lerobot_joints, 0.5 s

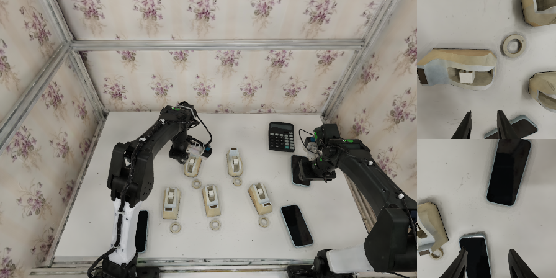R joints 0 82 65 -59 0 0, 291 -303 145, 25 0 -97, 1 -100 0, 47. L joints -22 124 110 -73 2 81, 400 141 99, 3 -3 -100, -97 22 -4, 30. Camera -135 59 870, 64 -2 -77, -1 -100 1
{"right_j1.pos": -0.2, "right_j2.pos": 81.7, "right_j3.pos": 64.7, "right_j4.pos": -59.2, "right_j5.pos": 0.2, "right_j6.pos": -0.1, "right_grip.pos": 51, "left_j1.pos": -21.6, "left_j2.pos": 124.5, "left_j3.pos": 109.6, "left_j4.pos": -72.7, "left_j5.pos": 1.7, "left_j6.pos": 81.4, "left_grip.pos": 32}

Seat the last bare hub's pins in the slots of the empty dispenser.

{"right_j1.pos": -0.2, "right_j2.pos": 81.7, "right_j3.pos": 64.7, "right_j4.pos": -59.2, "right_j5.pos": 0.2, "right_j6.pos": -0.1, "right_grip.pos": 50, "left_j1.pos": -5.1, "left_j2.pos": 94.4, "left_j3.pos": 76.9, "left_j4.pos": -66.0, "left_j5.pos": 4.6, "left_j6.pos": 98.1, "left_grip.pos": 32}
